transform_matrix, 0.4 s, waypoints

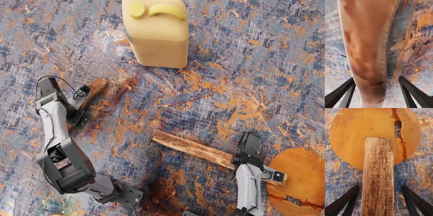R 262 -276 29, -1 -60 -80, -100 -6 5, 92. L 197 431 22, -3 -3 -100, -16 -99 3, 92. Camera 212 78 1137, 12 5 -99, 38 -92 0
right matrix: 0.078 -0.997 -0.008 0.262 -0.795 -0.057 -0.604 -0.276 0.602 0.054 -0.797 0.029; gripper: 0.092
left matrix: 0.987 -0.159 -0.032 0.197 -0.160 -0.987 -0.025 0.431 -0.027 0.030 -0.999 0.022; gripper: 0.092

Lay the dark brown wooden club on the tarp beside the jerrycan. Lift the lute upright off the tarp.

right matrix: 0.071 -0.997 0.015 0.268 -0.795 -0.066 -0.603 -0.277 0.603 0.031 -0.797 0.025; gripper: 0.050
left matrix: 0.988 -0.153 -0.006 0.204 -0.153 -0.988 0.007 0.440 -0.007 -0.006 -1.000 0.019; gripper: 0.050
